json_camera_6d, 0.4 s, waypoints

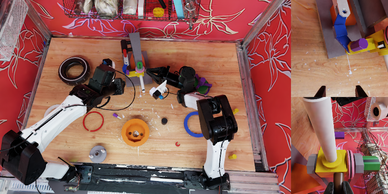R 16 -119 852, -93 -34 14, 0 -39 -92, 14. L -117 -59 825, 31 -24 92, 94 -6 -33, 35. Camera 890, -1 -38 -93
{"right": {"position": [0.016, -0.119, 0.852], "rotation": [-0.368, 0.855, -0.366, 0.000, -0.393, -0.919], "gripper": 0.014}, "left": {"position": [-0.117, -0.059, 0.825], "rotation": [-0.135, -0.969, -0.209, 0.941, -0.060, -0.332], "gripper": 0.035}}

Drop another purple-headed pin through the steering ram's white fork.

{"right": {"position": [0.017, -0.120, 0.851], "rotation": [-0.359, 0.860, -0.363, -0.006, -0.391, -0.921], "gripper": 0.011}, "left": {"position": [-0.135, -0.010, 0.852], "rotation": [-0.383, -0.918, 0.105, 0.903, -0.396, -0.168], "gripper": 0.036}}
